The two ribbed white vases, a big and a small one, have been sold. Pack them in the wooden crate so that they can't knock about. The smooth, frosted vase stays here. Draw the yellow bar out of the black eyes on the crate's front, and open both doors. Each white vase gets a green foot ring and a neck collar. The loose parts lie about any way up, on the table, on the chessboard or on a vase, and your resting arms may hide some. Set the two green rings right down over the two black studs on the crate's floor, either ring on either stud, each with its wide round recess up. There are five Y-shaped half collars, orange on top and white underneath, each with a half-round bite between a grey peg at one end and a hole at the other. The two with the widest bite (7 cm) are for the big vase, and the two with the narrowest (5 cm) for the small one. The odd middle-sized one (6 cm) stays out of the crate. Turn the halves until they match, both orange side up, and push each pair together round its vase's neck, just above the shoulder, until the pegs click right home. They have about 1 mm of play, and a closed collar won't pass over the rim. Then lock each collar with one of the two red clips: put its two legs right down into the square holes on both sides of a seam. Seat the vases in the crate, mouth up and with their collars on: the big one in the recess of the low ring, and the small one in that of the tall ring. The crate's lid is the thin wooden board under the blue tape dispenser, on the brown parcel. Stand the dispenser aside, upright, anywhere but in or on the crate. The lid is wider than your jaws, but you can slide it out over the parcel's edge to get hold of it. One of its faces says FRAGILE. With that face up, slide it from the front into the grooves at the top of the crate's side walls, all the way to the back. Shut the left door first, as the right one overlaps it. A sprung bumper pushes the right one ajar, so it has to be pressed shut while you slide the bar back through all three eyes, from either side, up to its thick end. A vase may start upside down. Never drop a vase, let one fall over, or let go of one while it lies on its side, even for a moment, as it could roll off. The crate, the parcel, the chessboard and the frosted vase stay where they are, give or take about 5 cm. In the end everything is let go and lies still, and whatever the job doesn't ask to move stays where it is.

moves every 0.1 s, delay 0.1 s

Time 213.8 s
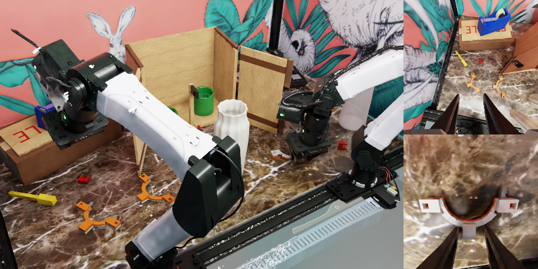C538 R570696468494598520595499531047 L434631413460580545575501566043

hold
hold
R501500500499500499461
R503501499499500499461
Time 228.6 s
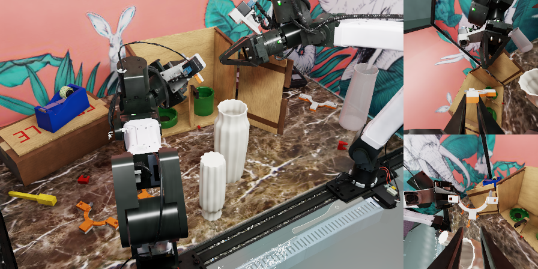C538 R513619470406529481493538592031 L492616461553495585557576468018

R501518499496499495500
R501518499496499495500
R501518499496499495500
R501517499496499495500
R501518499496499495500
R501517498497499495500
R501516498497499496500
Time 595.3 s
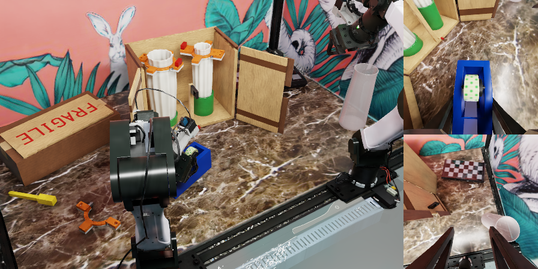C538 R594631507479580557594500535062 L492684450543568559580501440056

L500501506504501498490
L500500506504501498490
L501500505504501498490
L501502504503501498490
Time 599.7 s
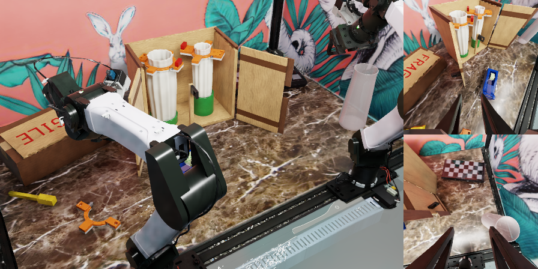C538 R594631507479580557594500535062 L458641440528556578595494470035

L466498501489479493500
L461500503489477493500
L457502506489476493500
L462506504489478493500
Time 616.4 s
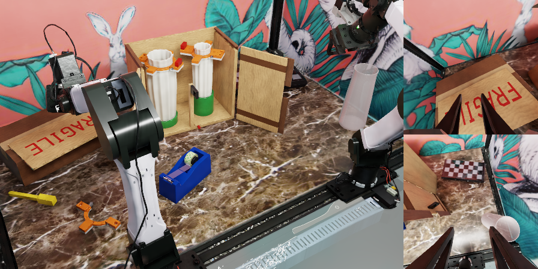C538 R594631507479580557594500535062 L408651478452549573588530537035

L500483489505517531500
L501483488504517532500
L501482487504516532500
L503483485504516533500
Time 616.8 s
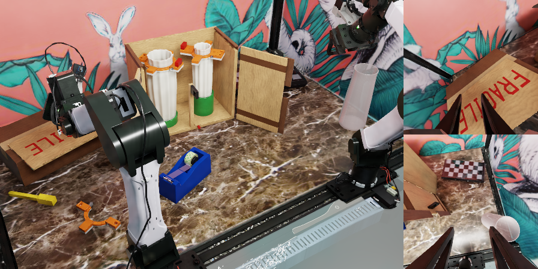C538 R594631507479580557594500535062 L409653472453538579582551525035

L505485483503515533500
L507487482503515533500
L507487482502514534500
L508487481502513534500
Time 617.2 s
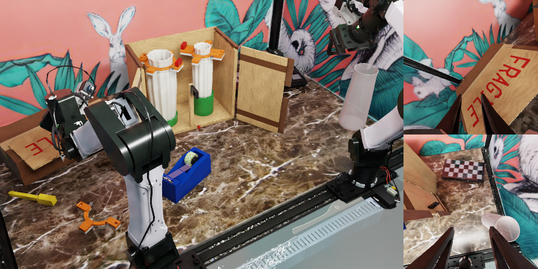C538 R594631507479580557594500535062 L410654465454528584569571514035

L510488480501513535500
L510487484502511531500
L509487488502510527500
L509487491502508524500
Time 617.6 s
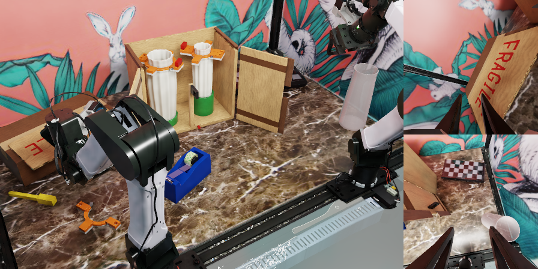C538 R594631507479580557594500535062 L412656458456518588549587506035

L508489491502507522500
L510499487499507524500
L510509484497507526500
L513517486496506528500
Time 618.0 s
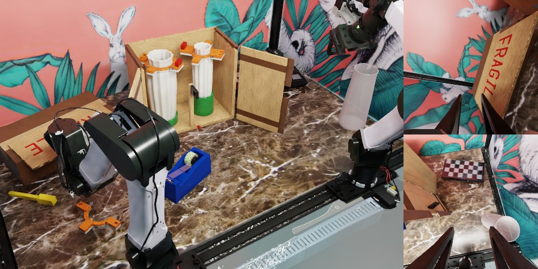C538 R594631507479580557594500535062 L414656454458512590532595503035

L515522491495506528500
L514525500495505523500
L512520506497504518500
L509516509498503513500
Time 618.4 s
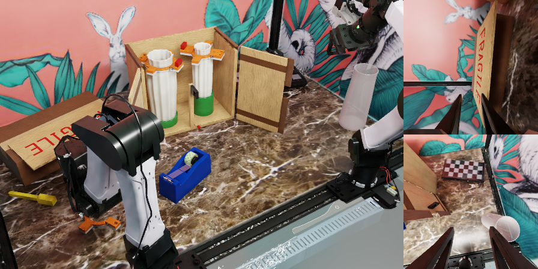C538 R594631507479580557594500535062 L418667451459512591514599493035

L507512509499502510500
L504507505500501508500
L503507505500501505500
L503507505500501503500
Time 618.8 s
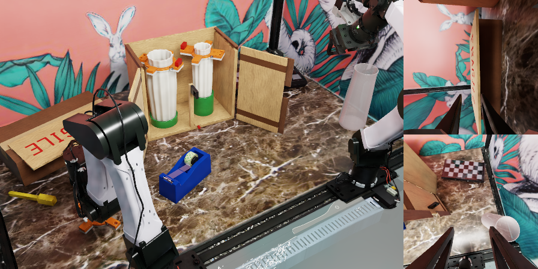C538 R594631507479580557594500535062 L420672453461511591506599490035

L504508506
L504508506499501501500
L503507506
L501504505
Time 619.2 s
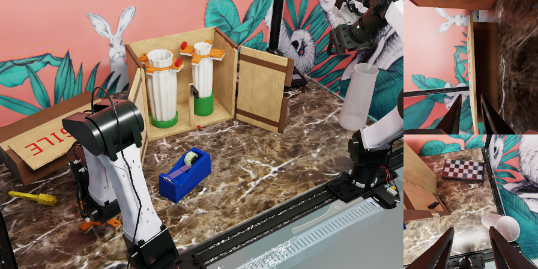C538 R594631507479580557594500535062 L422674455462513592505599489035

L501507502499501500500
L501507500
L501506500
L501505500
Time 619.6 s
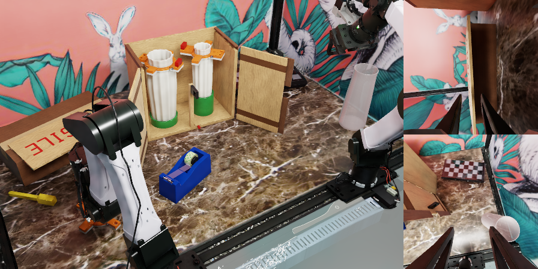C538 R594631507479580557594500535062 L422675455462513591506599488035

L501504500
L500503500
L501503500
L501503500
L500503500
L501503500
L501503500
L501503500
L501503500
L501503500
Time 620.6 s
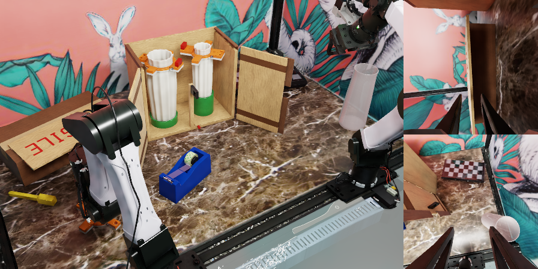C538 R594631507479580557594500535062 L422676455462514591506599488035

L500503500
hold
hold
hold
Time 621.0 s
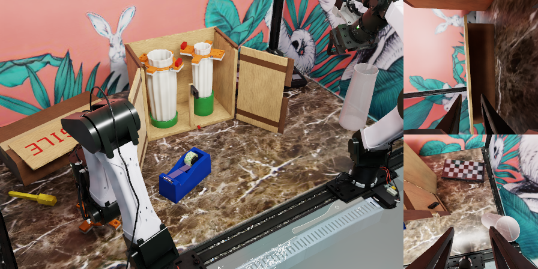C538 R594631507479580557594500535062 L422676455462514591505599487035

hold
hold
hold
hold
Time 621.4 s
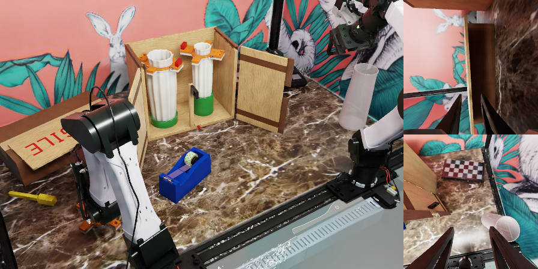C538 R594631507479580557594500535062 L422676455462513591505599488035

hold
hold
hold
hold
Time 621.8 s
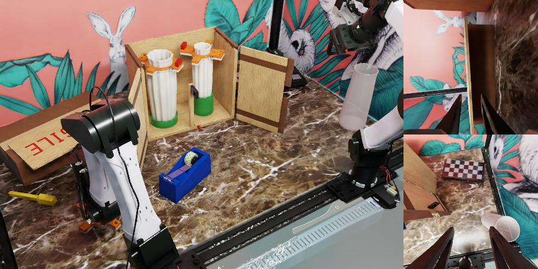C538 R594631507479580557594500535062 L423676456462513592505599488035

L497499505
L495498510501499499500
L492498516
L491501518501499498500
L492505519500499497500
L492508517499498495500
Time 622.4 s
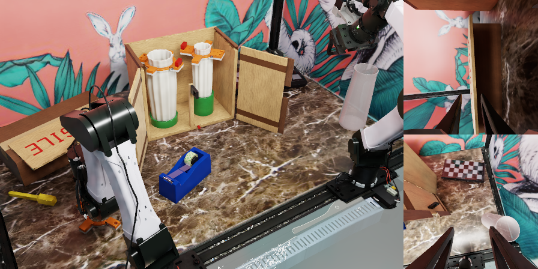C538 R594631507479580557594500535063 L421675460464510593503599490035

L494508512499498495500
L494506509499498496500
L494507508499498496500
L495506507499498496500
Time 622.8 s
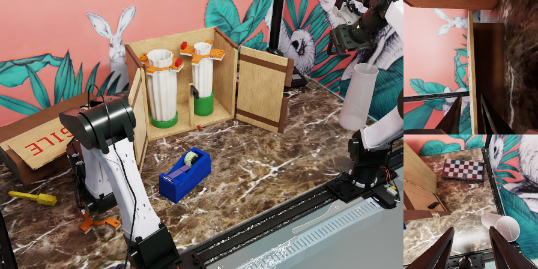C538 R594631507479580557594500535063 L419675464464510593504599491035

L496505507500498497500
L496504507500498497500
L495503508501498497500
L494499509502498498500
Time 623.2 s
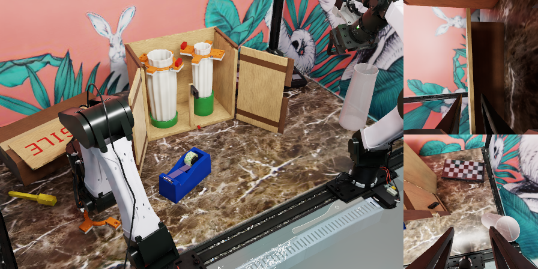C538 R594631507479580557594500535063 L419677466465511593505599491035

L495499507501498500500
L497498505501498502500
L498498503
L498498502
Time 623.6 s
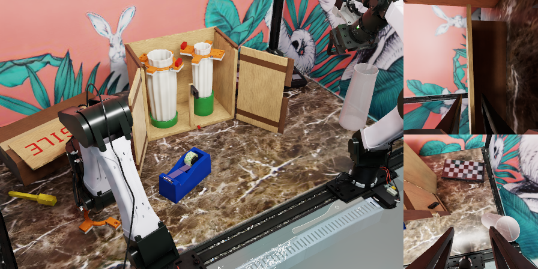C538 R594631507479580557594500535063 L418677468465510593505600491035

L497497501
L497497501
L497498501
L497498501
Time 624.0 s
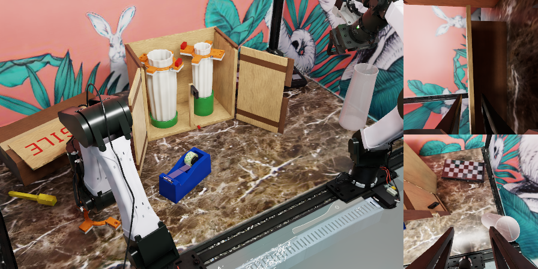C538 R594631507479580557594500535063 L418677468464509593504600491035

L497498501
L497499501
L497499501
L497498501
L497498501
L497498501
L497498501
L496497502500497500500
L495496503500496501500
L497498502500498500500
L500500500
hold
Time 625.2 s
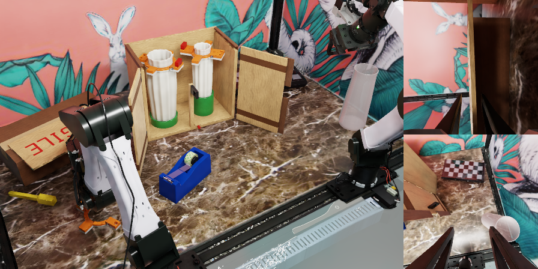C538 R594631507479580557594500535063 L417676468462509592503600492035

hold
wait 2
L501501499499500499478
L501502499499500499478
L501500499499501499476
